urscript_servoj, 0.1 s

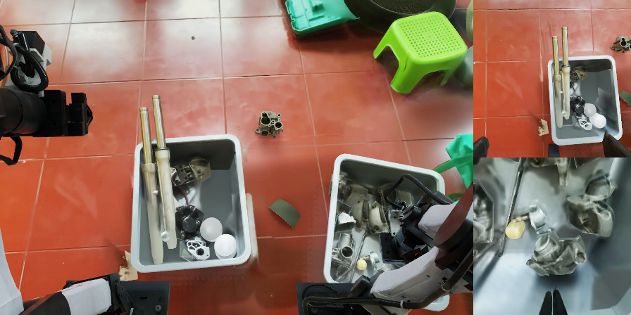R joints -40 102 24 -10 11 -36, 127 -398 159, -9 -17 -98, -6 -98 17, 0. L joints 13 77 100 -84 7 10, 278 296 561, 49 -1 -87, 2 -100 2, 92. Camera -26 4 1056, 43 0 -90, 1 -100 1
servoj([-0.6986, 1.7794, 0.4157, -0.1749, 0.1930, -0.6336]) # right
rq_move(255) # right
servoj([0.2288, 1.3484, 1.7383, -1.4651, 0.1253, 0.1770]) # left
rq_move(0) # left

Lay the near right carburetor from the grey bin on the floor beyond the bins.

servoj([-0.7053, 1.7893, 0.3867, -0.0901, 0.2042, -0.6294]) # right
rq_move(169) # right
